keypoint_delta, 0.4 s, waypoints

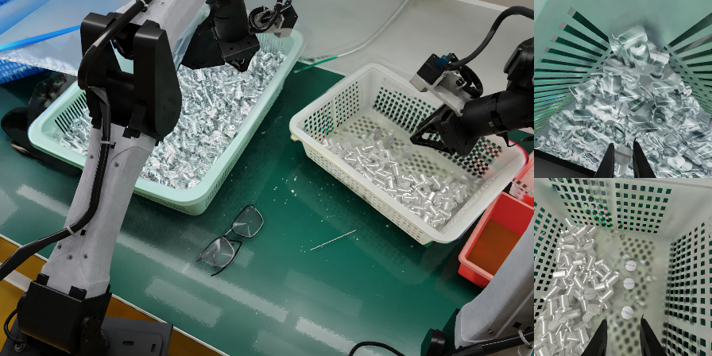R 257 534 469, -54 75 38, 61 3 79, 27. L -53 528 642, 10 98 20, 35 15 -92, 14. Camera 611, 0 82 58, 100 0 0

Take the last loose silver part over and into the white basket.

R486478485498487521492481514 L493425471521491522510495506
